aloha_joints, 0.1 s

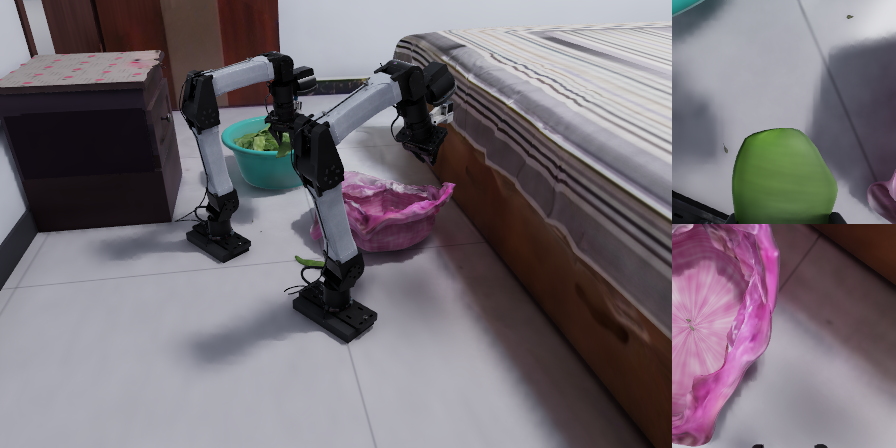R joints -13 76 98 -84 -7 -11, 272 -272 324, 48 1 -88, 0 -100 -1, 23. L joints -10 83 89 -90 -8 -36, 252 209 243, 13 11 -99, 46 -89 -4, 38. Camera -697 -878 797, 63 59 -50, 68 -73 0
[-0.167, 1.449, 1.561, -1.574, -0.131, -0.635, 0.40, -0.226, 1.320, 1.710, -1.472, -0.118, -0.201, 0.24]

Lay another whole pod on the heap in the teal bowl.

[-0.045, 1.523, 1.722, -1.587, -0.132, -0.484, 0.36, -0.226, 1.320, 1.710, -1.472, -0.118, -0.201, 0.25]
